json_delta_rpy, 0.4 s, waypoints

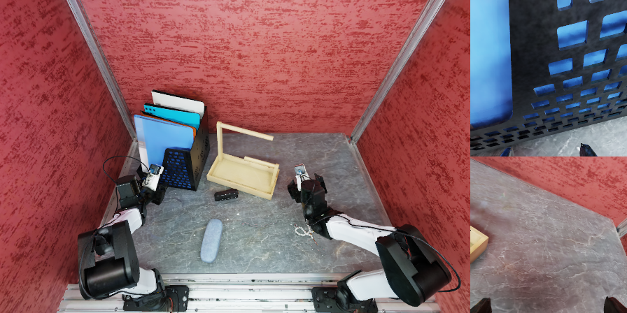R 388 -218 141, 92 -13 -37, 5 -90 44, 83. L 384 350 112, 84 -23 -49, -34 -93 -14, 48. Camera -110 66 895, 63 -1 -78, 0 -100 2

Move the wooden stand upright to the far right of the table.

{"right": {"position": {"x": 10.4, "y": 52.1, "z": 45.1}, "rotation": {"roll": -13.2, "pitch": 1.4, "yaw": 3.5}, "grip": 0.83}, "left": {"position": {"x": -4.4, "y": 15.2, "z": 21.0}, "rotation": {"roll": 8.4, "pitch": 2.9, "yaw": -13.5}, "grip": 0.38}}
